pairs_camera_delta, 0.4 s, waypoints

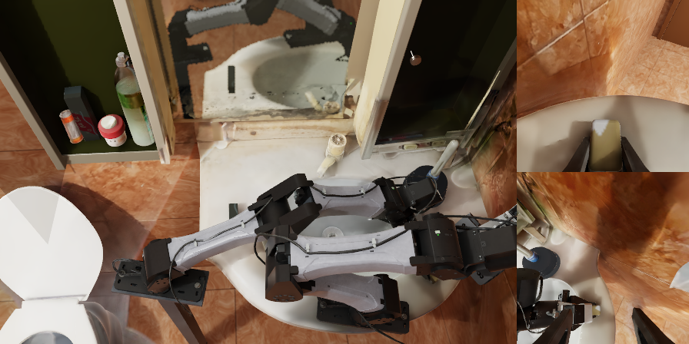R 419 133 847, 62 -2 78, 54 73 -42, 58. L 398 228 1061, 49 87 6, -81 48 -32, 27. Camera 1051, 0 -50 -87

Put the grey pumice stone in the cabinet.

R: position x=+0 y=+0 z=+0 rotation rx=+0.1 ry=+0.1 rz=-0.1 grip=-1 | L: position x=+0 y=+0 z=-1 rotation rx=+0.3 ry=+0.0 rz=-0.2 grip=-7
